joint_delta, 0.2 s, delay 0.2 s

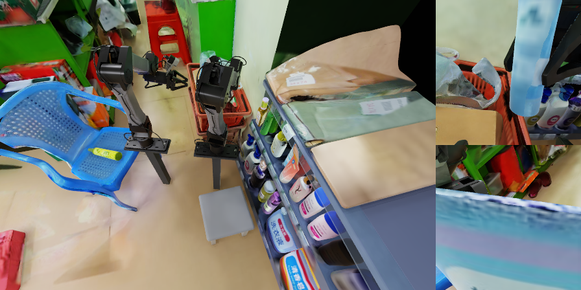R joints -11 77 40 -15 -68 -28, 301 -65 166, 40 87 -28, 79 -49 -37, 43. L joints 2 90 49 -23 75 49, 299 23 151, 14 -96 -24, -94 -21 27, 63. Camera -498 -226 786, 56 6 -83, 10 -99 0

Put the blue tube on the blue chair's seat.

R500497499500500498493 L465594588317543686499
